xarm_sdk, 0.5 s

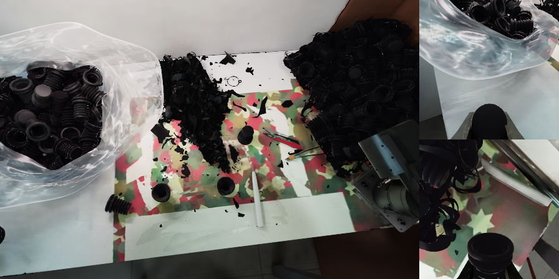R 208 -300 67, 18 -29 -94, -85 -53 0, 27. L 191 420 75, 87 -32 -37, -34 -94 0, 26. Camera 148 48 541, 39 -7 -92, -9 -100 4
right.set_servo_cartesian([208.1, -300.2, 67.4, -179.9, -20.0, -58.0])
right.set_gripper_position(253)
left.set_servo_cartesian([191.5, 419.8, 75.2, -179.4, -68.0, -20.5])
left.set_gripper_position(242)

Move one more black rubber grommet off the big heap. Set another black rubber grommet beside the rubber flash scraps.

right.set_servo_cartesian([201.7, -271.5, 62.8, -180.2, -20.1, -43.0])
right.set_gripper_position(154)
left.set_servo_cartesian([191.6, 356.9, 73.4, -181.7, -54.9, -16.2])
left.set_gripper_position(139)
